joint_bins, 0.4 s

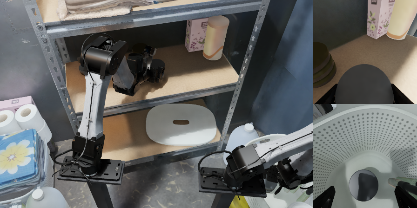R joints -73 156 42 44 -35 -57, 177 -478 -210, 63 -10 -77, -18 -98 -1, 94. L joints -16 124 50 56 9 2, 498 65 59, 87 -40 -30, -42 -91 0, 78. Camera -417 -24 823, 67 6 -74, 9 -100 0

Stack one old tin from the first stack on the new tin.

128 128 128 128 128 128 254 129 130 128 130 129 127 129
